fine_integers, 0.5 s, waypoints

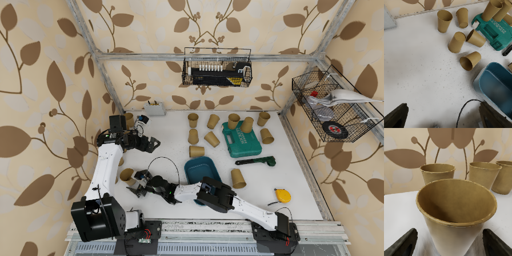R 217 377 31, 31 95 -10, 95 -31 0, 82. L 335 265 227, 53 -48 -70, -49 -85 20, 94. Camera -118 63 883, 63 1 -78, 1 -100 0
21691,37666,3075,-15194,-11048,-13754,8221,33529,26505,22679,25288,-5654,9515,9361

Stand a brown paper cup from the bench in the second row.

20297,28475,13935,-15287,-10772,-14689,8316,37497,18052,17071,20003,-10524,9161,9400
